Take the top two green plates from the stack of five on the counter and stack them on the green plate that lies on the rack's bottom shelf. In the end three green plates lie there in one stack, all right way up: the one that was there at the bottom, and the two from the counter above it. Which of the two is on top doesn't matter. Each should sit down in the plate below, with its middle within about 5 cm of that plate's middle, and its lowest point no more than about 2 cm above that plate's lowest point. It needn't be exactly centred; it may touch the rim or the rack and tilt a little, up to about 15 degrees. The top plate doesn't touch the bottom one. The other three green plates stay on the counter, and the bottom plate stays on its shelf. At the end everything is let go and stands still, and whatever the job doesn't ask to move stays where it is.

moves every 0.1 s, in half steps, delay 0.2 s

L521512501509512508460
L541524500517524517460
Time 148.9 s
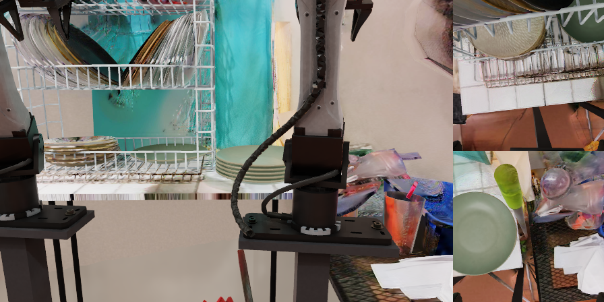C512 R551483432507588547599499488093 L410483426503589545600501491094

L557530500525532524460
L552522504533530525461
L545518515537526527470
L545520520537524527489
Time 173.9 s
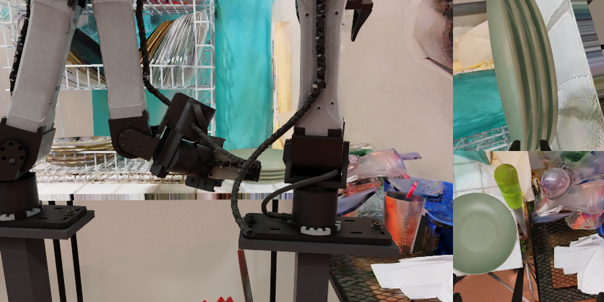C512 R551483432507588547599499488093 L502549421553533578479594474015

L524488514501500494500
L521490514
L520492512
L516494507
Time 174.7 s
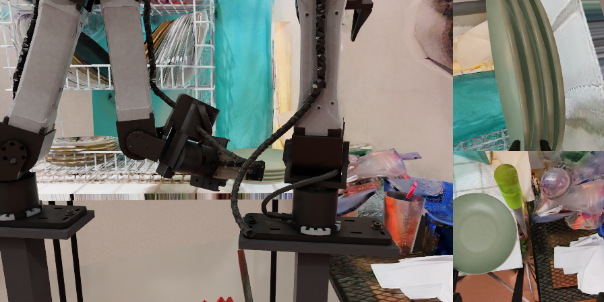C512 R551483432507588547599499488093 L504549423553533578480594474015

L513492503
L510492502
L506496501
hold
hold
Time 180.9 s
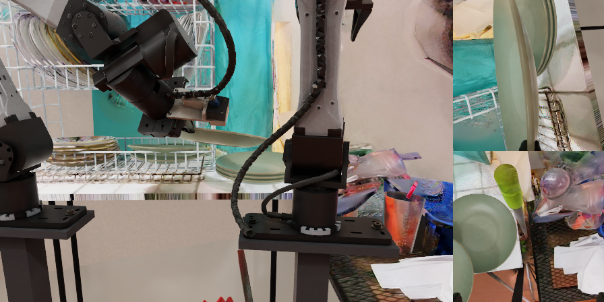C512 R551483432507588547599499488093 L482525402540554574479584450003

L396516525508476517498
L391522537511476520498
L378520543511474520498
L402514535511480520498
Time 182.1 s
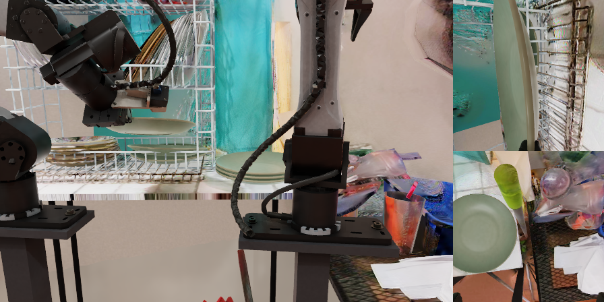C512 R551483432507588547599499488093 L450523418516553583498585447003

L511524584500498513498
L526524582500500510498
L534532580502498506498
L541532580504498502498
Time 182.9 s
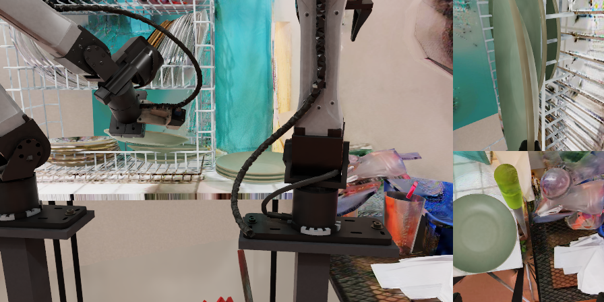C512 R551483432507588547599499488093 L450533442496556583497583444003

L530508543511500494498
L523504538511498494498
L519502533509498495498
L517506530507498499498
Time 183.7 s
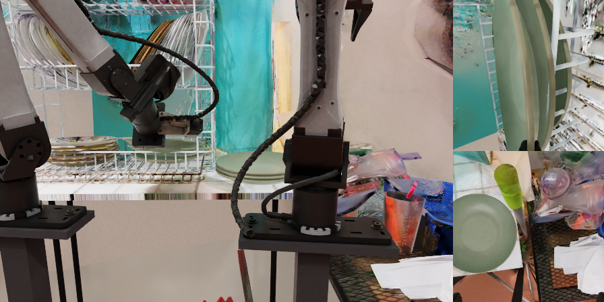C512 R551483432507588547599499488093 L458539450498552585500585448003

L504508520
L501506517
L496502514
L494500512
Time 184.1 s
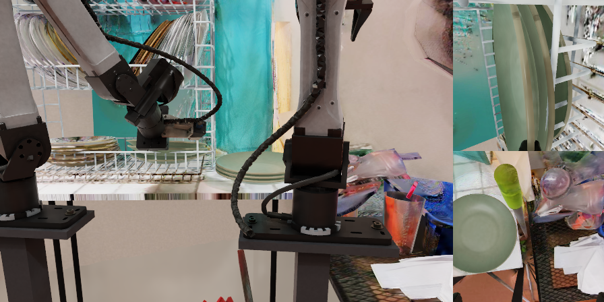C512 R551483432507588547599499488093 L459540452499551586500586449003

L493500511
L493502511
L492502509
L493502508
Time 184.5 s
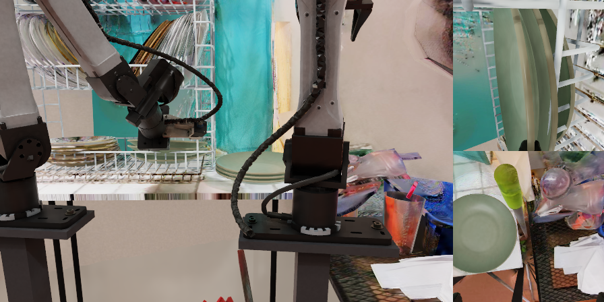C512 R551483432507588547599499488093 L460540452499550586501586450003

L498502504
hold
hold
hold
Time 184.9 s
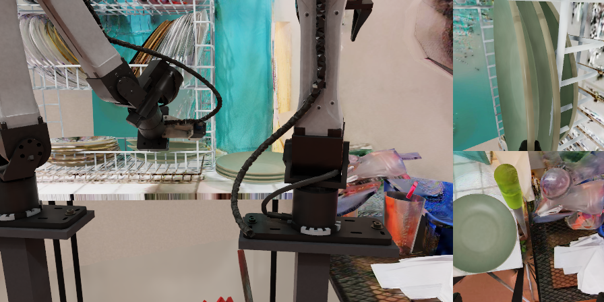C512 R551483432507588547599499488093 L459541453498550587500587450003

hold
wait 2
L500500500500500500514
L500500500500500500510
L499502498500500500507
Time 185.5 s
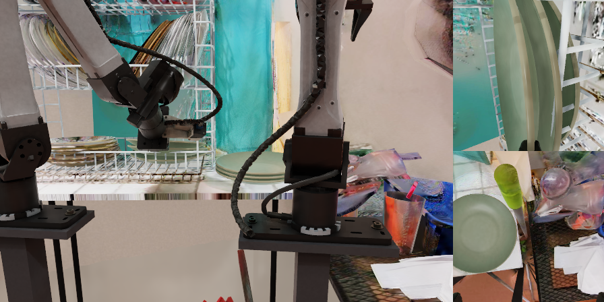C512 R551483432507588547599499488093 L459540454497549587500587451004

L498510494
L497512493495502504500
L497514493495502504500
L497514493494502502500
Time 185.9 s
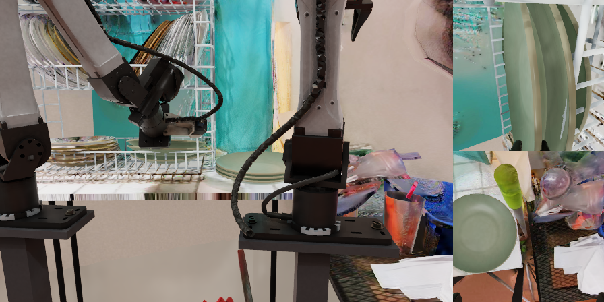C512 R551483432507588547599499488093 L459539455497547588502588453013

L496508483494502502500
L499502473495502504500
L499492457
L498478447
L494470433
L487472423496496501500
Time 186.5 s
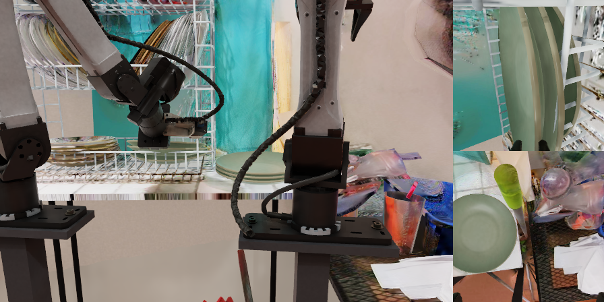C512 R551483432507588547599499488093 L460538452498548588500588452013

L481480423494494505500
L477492444494492505500
L476492455495492507500
L483486463497492503500
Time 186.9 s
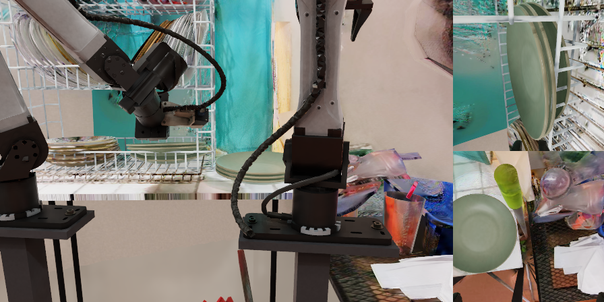C512 R551483432507588547599499488093 L462532441501548588500588452013

L488478463498494501500
L490476469500494500500
L489480473500494500500
L488484476500494500500
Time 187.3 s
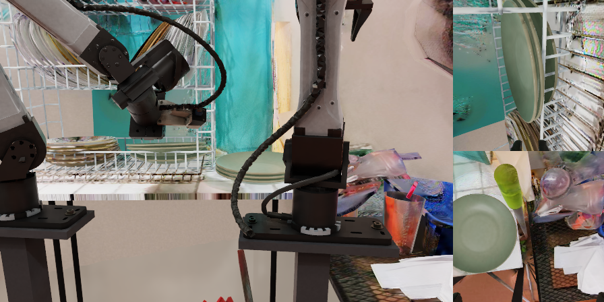C512 R551483432507588547599499488093 L461530436499549587499587451013

L488484479
L489482480
L491482482
L492484483
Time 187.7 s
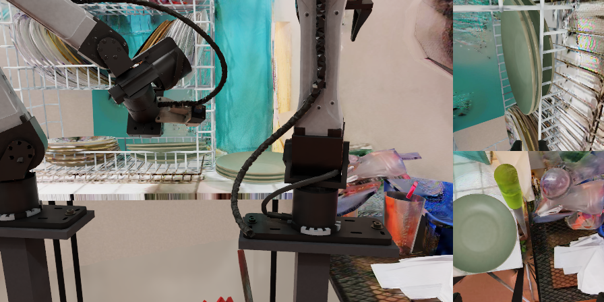C512 R551483432507588547599499488093 L460529432498550587499587450013

L491486489
L492488493
L495488497
L496486498
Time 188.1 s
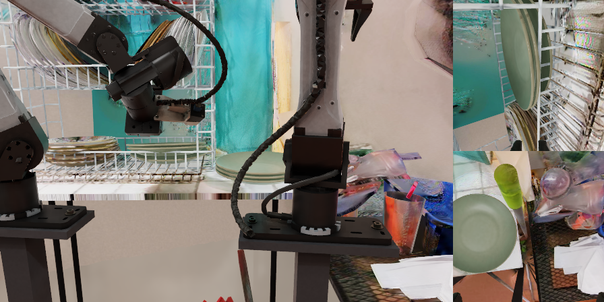C512 R551483432507588547599499488093 L460528430497550587499587450013

L497488497
L497490497
L496494498
hold
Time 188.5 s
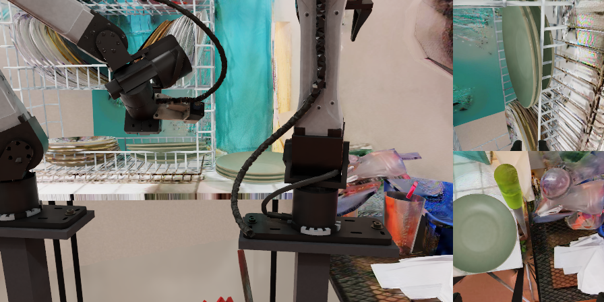C512 R551483432507588547599499488093 L460527430497550587500587450013

hold
hold
hold
hold
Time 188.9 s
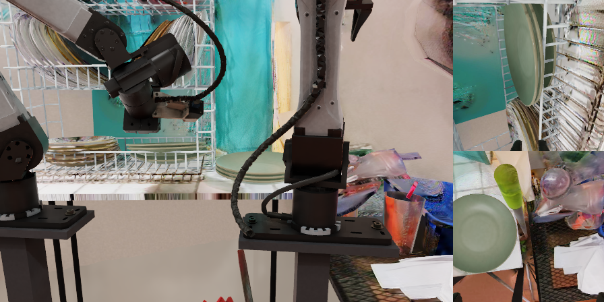C512 R551483432507588547599499488093 L459527430497549587500587451013

hold
hold
hold
hold
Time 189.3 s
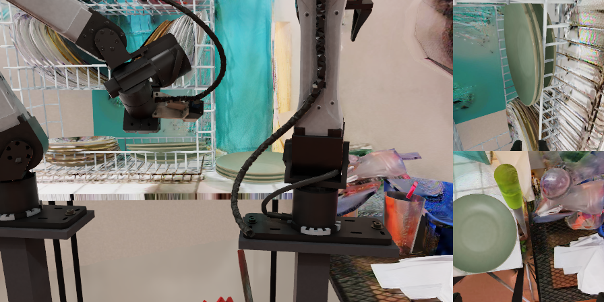C512 R551483432507588547599499488093 L459527430497549587500587451013

hold
hold
hold
hold
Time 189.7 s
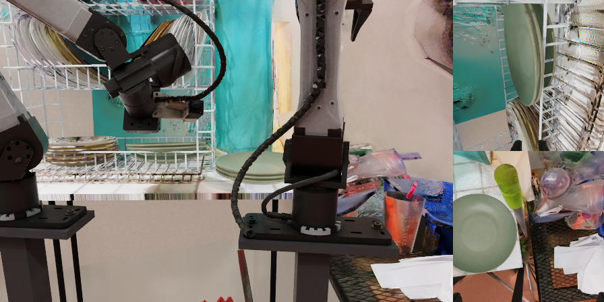C512 R551483432507588547599499488093 L459527430497549587500587451013

hold
hold
hold
hold
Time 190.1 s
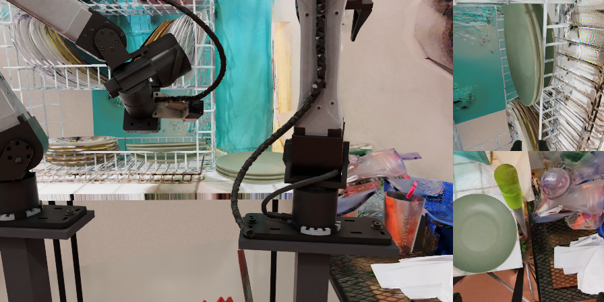C512 R551483432507588547599499488093 L459527430497549587500587451013

done
